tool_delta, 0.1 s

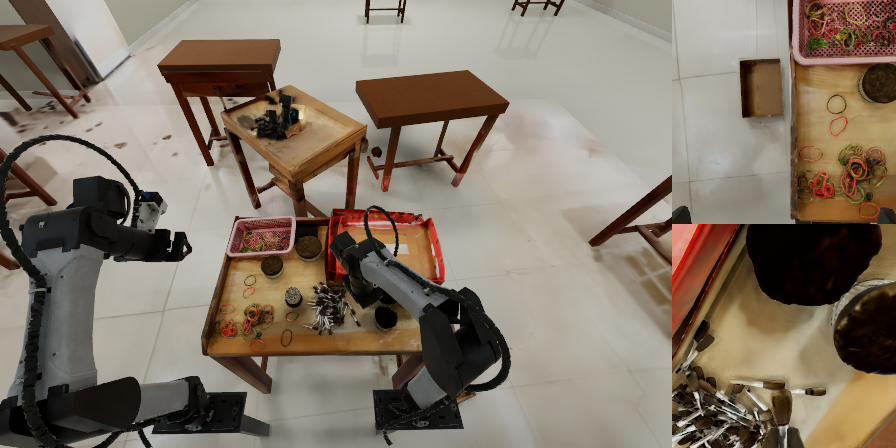R 73 721 336, 10 99 8, 54 2 -84, 6. L -392 512 357, 0 88 47, 100 -1 1, 93. Camera 816, 0 76 65, 100 0 0

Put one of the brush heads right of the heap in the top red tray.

R550487478500500477495
